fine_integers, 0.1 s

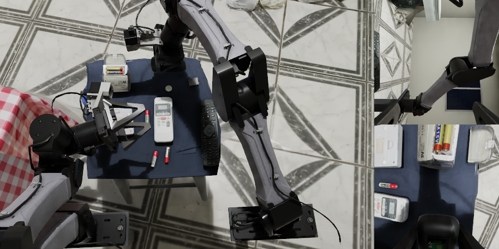R 423 40 73, -15 41 -90, 99 12 -11, 48. L 216 67 185, 30 -96 -1, 2 -1 100, 92. Camera -43 -28 814, 36 0 -93, -4 -100 -1
42275,3957,7283,-18361,-20154,-2953,4783,21556,6724,18488,15657,2492,2231,9154

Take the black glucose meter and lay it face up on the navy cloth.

40759,3507,10222,-18617,-17072,-3094,2585,21556,6724,18489,15657,2492,2231,9200
